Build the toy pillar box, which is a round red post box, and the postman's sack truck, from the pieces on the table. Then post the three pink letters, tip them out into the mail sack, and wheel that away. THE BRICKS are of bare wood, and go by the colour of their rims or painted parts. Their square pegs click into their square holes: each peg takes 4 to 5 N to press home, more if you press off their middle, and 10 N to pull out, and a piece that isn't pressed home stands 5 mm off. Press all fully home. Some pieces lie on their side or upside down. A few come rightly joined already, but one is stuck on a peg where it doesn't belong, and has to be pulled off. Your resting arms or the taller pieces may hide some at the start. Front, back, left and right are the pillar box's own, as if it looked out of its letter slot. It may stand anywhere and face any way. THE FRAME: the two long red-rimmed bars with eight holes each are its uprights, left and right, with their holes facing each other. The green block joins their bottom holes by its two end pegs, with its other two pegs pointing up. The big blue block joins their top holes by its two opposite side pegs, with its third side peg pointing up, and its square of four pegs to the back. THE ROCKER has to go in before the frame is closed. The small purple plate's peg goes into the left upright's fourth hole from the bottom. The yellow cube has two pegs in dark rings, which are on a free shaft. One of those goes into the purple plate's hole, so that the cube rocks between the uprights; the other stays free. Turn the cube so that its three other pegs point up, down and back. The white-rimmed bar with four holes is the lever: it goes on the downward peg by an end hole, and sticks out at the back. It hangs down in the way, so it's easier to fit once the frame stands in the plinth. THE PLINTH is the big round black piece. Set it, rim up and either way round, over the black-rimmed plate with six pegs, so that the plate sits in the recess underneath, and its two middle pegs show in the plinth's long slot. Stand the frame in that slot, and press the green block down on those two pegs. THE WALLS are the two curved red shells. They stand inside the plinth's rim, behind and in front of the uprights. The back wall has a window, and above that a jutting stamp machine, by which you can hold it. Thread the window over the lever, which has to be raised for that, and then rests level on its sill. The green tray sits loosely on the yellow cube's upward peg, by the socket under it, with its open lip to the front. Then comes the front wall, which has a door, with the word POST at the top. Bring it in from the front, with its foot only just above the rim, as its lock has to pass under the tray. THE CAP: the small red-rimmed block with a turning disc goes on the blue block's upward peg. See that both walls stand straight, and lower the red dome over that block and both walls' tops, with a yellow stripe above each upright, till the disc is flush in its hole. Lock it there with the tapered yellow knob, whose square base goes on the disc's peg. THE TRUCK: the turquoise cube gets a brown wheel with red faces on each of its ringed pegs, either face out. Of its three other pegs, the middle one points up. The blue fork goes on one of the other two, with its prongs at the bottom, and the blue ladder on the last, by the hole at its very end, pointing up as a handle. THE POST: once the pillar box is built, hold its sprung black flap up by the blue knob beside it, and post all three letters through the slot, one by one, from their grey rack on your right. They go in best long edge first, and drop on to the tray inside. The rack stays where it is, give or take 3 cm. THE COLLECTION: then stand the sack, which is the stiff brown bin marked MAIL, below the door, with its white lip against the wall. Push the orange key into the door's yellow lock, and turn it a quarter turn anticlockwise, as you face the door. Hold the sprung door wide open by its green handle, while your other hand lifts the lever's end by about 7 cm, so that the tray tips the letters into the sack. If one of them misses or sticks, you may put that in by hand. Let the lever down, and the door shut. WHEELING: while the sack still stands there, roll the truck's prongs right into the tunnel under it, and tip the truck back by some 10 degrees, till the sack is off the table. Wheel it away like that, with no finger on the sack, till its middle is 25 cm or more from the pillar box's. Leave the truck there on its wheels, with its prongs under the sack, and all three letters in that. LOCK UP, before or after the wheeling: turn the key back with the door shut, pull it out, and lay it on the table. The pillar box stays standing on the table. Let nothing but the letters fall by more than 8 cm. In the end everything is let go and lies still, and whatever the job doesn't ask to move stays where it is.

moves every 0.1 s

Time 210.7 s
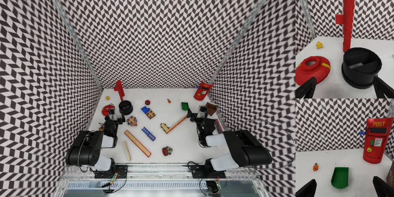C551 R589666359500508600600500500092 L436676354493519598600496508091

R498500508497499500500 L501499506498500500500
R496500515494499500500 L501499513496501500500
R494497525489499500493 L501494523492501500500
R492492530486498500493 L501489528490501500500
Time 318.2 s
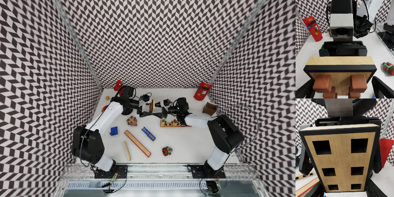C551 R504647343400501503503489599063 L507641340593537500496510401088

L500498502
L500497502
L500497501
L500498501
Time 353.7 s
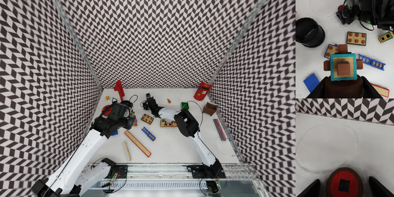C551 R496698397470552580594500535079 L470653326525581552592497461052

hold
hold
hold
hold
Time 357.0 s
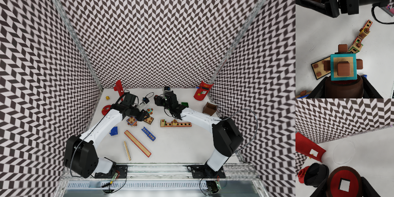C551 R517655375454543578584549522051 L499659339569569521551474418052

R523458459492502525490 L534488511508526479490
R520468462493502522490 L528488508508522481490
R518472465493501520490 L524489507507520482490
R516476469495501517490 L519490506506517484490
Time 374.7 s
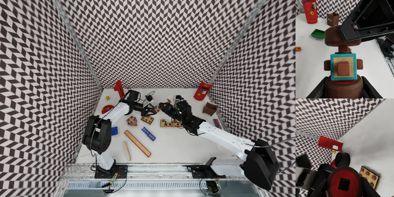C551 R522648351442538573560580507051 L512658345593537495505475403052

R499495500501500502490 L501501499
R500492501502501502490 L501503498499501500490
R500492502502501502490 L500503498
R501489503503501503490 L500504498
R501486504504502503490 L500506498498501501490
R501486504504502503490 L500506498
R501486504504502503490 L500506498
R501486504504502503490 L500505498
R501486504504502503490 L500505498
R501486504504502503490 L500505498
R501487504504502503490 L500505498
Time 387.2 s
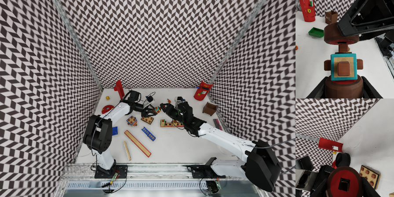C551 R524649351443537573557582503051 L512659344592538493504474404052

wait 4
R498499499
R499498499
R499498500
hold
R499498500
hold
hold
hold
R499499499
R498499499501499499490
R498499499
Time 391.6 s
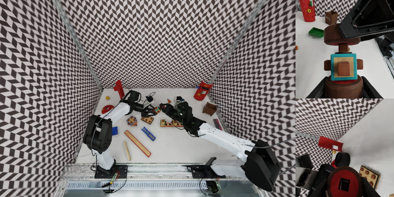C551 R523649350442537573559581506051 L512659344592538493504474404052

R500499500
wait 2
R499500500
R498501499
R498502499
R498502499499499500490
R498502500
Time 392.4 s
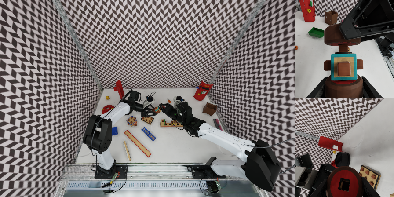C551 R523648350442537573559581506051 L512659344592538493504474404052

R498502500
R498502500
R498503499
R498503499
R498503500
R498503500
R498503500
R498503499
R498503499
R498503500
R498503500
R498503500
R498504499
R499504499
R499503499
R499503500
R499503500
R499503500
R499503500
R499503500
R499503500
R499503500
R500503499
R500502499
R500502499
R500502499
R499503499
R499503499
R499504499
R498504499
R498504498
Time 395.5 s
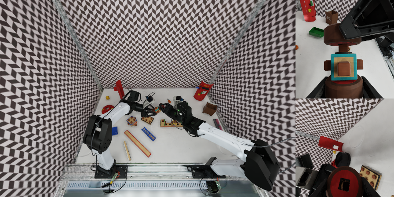C551 R523649351442536573559581506051 L512659344592538494504474404052

R498505498499499499490
R498505498
R498505498
R499505498
R499504498
R499504498
R499504498
R499504498
R499504498
R499504498
R499504498
R499504498
R499504498
R499504498
R499504498
R499504498
R499504498
R499504498
R499504498
R499504498
R499503498
R499503498
R499503498
R499503498
R499503498
R499503498
R501504499
R502505500498501499490 L500498500
R503505500
R504506501 L500498500
R504506501 L500498500
R504506501
R504506501 L500498500
R504506501
R504506501 L500498500
R504506500 L500498500
R503505500 L500498500
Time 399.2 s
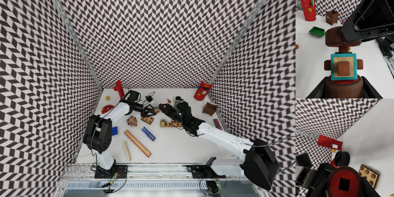C551 R522650350441538572559580506051 L512660344592538494505473404052

R504503501
R505502502500503499490
R505502502500503499490
R505502502500503499490
R505502502500503499490
R505502502500503499490
R505502502500503499490
R504502502
R504502502
R504502502
R504502502
R504502502
R504502502
R504502502
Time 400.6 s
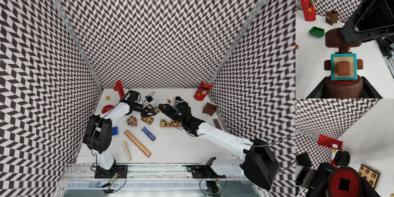C551 R522650350441538572559580506051 L512660344592538494504473404052

R504502502
R504502501
R504502501
R504502501
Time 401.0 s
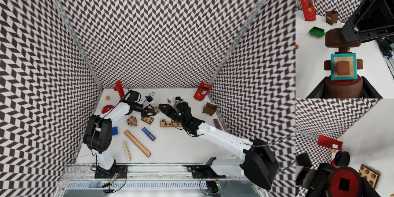C551 R522650350442537572559580506051 L512660344592538494504473404051

R503501501
R503501501
R496504498500500501490 L502498499501501499490
R490507495500499501490 L503496498
R486515490497496500490 L506491498503502497490
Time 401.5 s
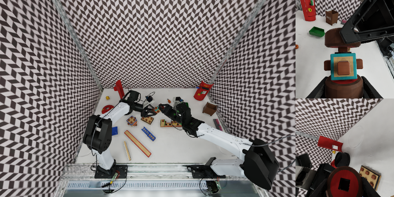C551 R522650350443536574559581506051 L511660344592538494505473404052

R483521485494492499490 L508485498505504495490
R483521485494491499490 L508485498505504495490
R482526481491489498490 L510480497507505494490
R480531478490488497490 L512476497508506492490
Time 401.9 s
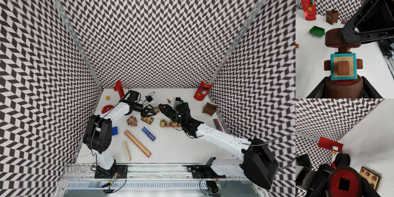C551 R522650351444535575559581507051 L511660344592539494505473404052

R478534475488486496490 L514473496510506491490
R479534475488486496490 L514473497510506491490
R478536473487485496490 L514470496510507490490
R477538471486485495490 L515468496511507490490
R476541469485484495490 L516466495512508489490
R475543468485483495490 L517464495512508489490
R474545466484482494490 L518462495513509488490
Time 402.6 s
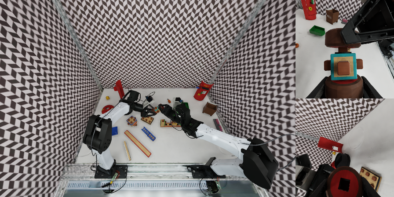C551 R522650351444535575559581507051 L511660344592539494506473404052

R473547464483482494490 L518461495514509487490
R474546464483482494490 L518460495514509487490
R474545464483482494490 L519460495514509487490
R474545464483482494490 L519460495514509487490
R474545464483482494490 L518460495514509487490
R474546464483482494490 L518460495514509487490
R474545465483482494490 L519460495514509487490
R474546465483482494490 L519460495514509487490
R474545464483482494490 L518460495514509487490
R472537465486481496490 L517465496513508489490
R470531466487481498490 L516470497511507490490
R468527466488480498490 L515473498510507491490
R469527467489480498490 L516473498511507491490
R468523467490480499490 L515475499510506491490
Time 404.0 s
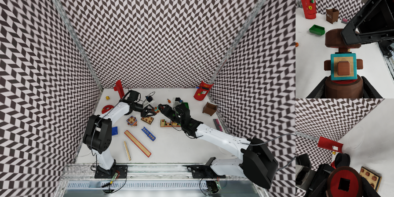C551 R522651350444535575559581507051 L511660344591540494506472404052

R467520467490480500490 L514477499510506492490
R467517468491480501490 L514479500509505492490
R466515468492480501490 L514481500508505493490
R466512469493479502490 L513483501508504494490
R465509469494479502490 L513485501507504494490
R465508469494479502490 L512485501507504494490
R465509469494479502490 L512485501507504494490
R465509469494479502490 L513485501507504494490
R465508469494479502490 L513485501507504494490
R465509469494479502490 L513485501507504494490
R465509469494479502490 L512485501507504494490
R465509469494479502490 L512485501507504494490
R465509469494479502490 L513485501507504494490
R465508469494479502490 L513485501507504494490
R463509467493478502490 L513484500507504494490
R462510465493477502490 L514482499508505493490
R460511463493476502490 L515481499508505492490
R458512461492475502490 L516480498508506492490
R459512461492475502490 L516480498508506492490
R459512462492475502490 L516480498508506492490
R459512462492475502490 L516480498508506492490
R459512462492475502490 L516480498508506492490
R459512462492475502490 L516480498508506492490
R459512461492475502490 L516480498508506492490
R459512462492475502490 L516480498508506492490
R459512462492475502490 L516480498508506492490
R458512461492474502490 L516479498508506492490
R457512459492474502490 L517478497508506491490
R456513458492473502490 L517477496508507491490
R456513457492472502490 L517476496507507490490
R456513458492472502490 L517477496507507490490
R456513458492472502490 L517477496507507491490
R456513458492473502490 L517477496507507491490
R456513458492473502490 L517477496507507491490
R457513458492473503490 L517477496508507491490
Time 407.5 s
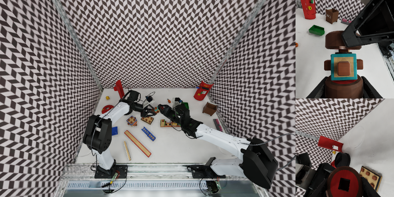C551 R521651350443535574559580508051 L511660344592539493505472404051

R457513458492473502490 L517477497508507491490
R457513459492473502490 L517477497508507491490
R457513459492473502490 L517477497508506491490
R456513457492472503490 L518477497508507490490
R454513455491471503490 L518476497508507490490
R453513454491470503490 L518476496508507490490
R452512452491469503490 L518475496508507490490
R452512452491469503490 L518475497508507490490
R453512453491469503490 L518476497508507490490
R454513454492470502490 L518476497508507490490
R454513454492470503490 L518476497508507490490
R454512454492470503490 L518476497508506490490
R454513454492470502490 L518476497508506490490
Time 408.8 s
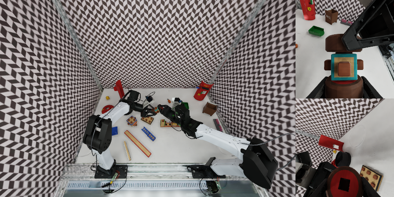C551 R520650349442534574558581508051 L511659344592539493504473404052

R454513454491470502490 L518476497508507490490
R455513454491470502490 L518476497508507490490
R455513454491470502490 L518477497508507490490
R471521468491481499490 L514477497507506492490
R487528482491491495490 L510477498507505493490
R493517490495495497490 L506487499504503496490
R497505497498498499490 L501497500500500499490
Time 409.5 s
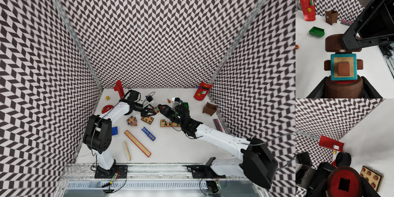C551 R520650350442534574558581508051 L511659344592539493504474404052

R501496502501500501490 L498504500498499501490
R505486507504503502490 L495512500495498503490
R505487506504502502490 L495511500495498503490
R504489505503502502490 L496511499495498503490
R503489504503502502490 L497511498495498503490
R503489504503502502490 L497511498495498503490
R503489504503502502490 L497511498495498503490
R503489504503502502490 L497511498495498503490
R503489504503502502490 L497511498495498503490
R503489504503502502490 L497511498495498503490
R503489504503502502490 L497511498496498503490
R503489504503502502490 L497510498496499503490
R502489504503501501490 L497510498496499503490
R502490504503501501490 L497510498496499503490
R502490504503501501490 L497510498496499503490
R502490504503501501490 L497510498496499503490
R502490504503501501490 L497510498496499503490
R502490504503501501490 L497510498496499503490
R502490504503501501490 L497510498496499503490
R502490503503501501490 L497510498496499503490
R502490503503501501490 L497510498496499503490
R502490503503501501490 L497510498496499503490
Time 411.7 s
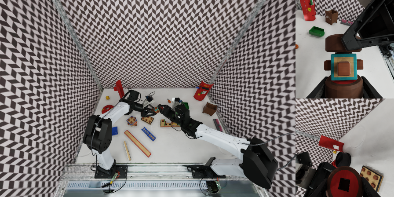C551 R520650350442534574558581508051 L511659344592539493504473404051

R502490503503501501490 L497509498496499502522
R502490504503501502490 L498509498497499502522
R502490504503501502490 L498509498497499502519
R493488497503497503490 L499508500
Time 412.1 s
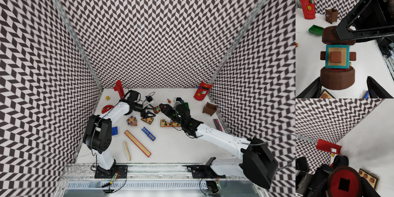C551 R523651352446535577560580505051 L511660344591540493505472404072

R491487496503496503490 L499507499
R491487496503496503490 L499507499
R490487496503496503490 L499507499
R490487497503496503490 L499507499
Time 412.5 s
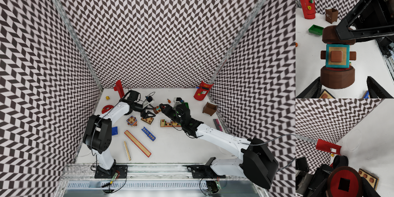C551 R524651352447535577560580505051 L511660344591540493505472404072

R490487497503496503490 L499506499
R490486497504496504490 L499506500
R489485497504496504490 L500504500
R488485496504495504490 L500502500
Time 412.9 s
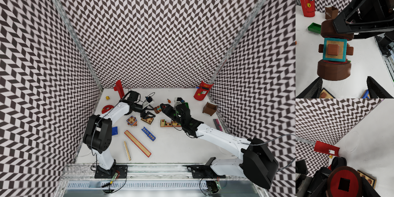C551 R525652352450536578562579503051 L510661343591541493506470405072

R485485494504493505490
R483485493503492505490
R483485493503492505490 L501501502
R482485492503492505490 L501500502
R482485492503492506490 L501500502
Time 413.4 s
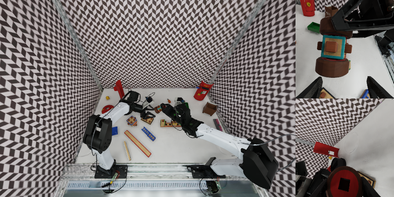C551 R526652353451536579562578503051 L510661343591541492506470405072

R482485492503492506490 L501500502
R482485492503492506490 L501500502
R481485492503491506490 L501500502
R481485492503491506490 L501500502
R481485492503491506490 L501500502
R481485492503491506490 L501500502
R481485492503491506490
R483485493503492505490
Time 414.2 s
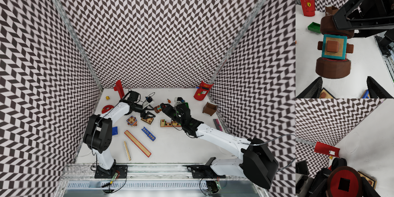C551 R525651353450536579561579503051 L511662343591541493506470405072

R485487494502493505490
R488490494502495504490
R490492495501496503490
R491493495501496502490
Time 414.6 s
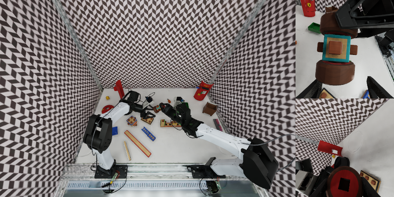C551 R524649352447533578559580506051 L511661343591540493506470405072

R492494495501496502490
R492494496501496502490
R493494496501496502490 L497498500
R493494496501497502490 L494496500
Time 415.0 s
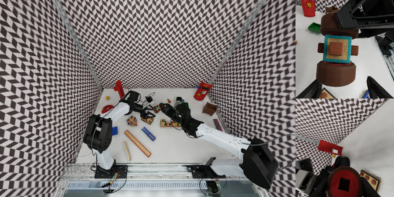C551 R523649352446533578559580507051 L510662343591541493506470405072

R493494496501497502490 L491493501501500499500
R493494496501497502490 L488490501
R493494496501497502490 L485486501502501499500
R493494496501497502490 L484482500503502498500
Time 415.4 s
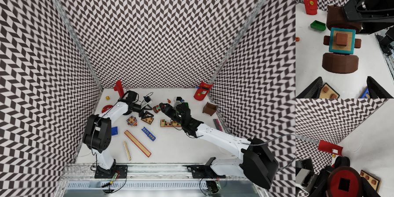C551 R523649352446533578559580507051 L507662344591542494508470405072

R493494496501497502490 L483478501502502498500
R494495497501497502490 L482477501501501499500
R496496498 L482479502497498501500
R498497499 L483482503493496504500
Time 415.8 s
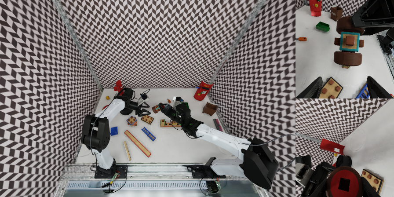C551 R522648351444532577558581509051 L501657347590543496510471405072

R499498499 L483486504490494507500
L481488507488491509500
L477492507484488513500
L472495507480485515500
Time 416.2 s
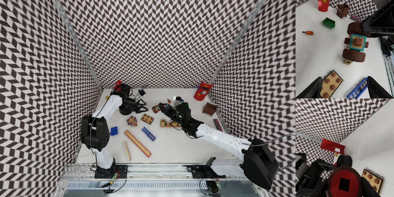C551 R522648351444531576558581509051 L496653351586550500521464409072

L467493506477482518500
L462493503475480519500
L459492497473478520500
L456493492472477521500
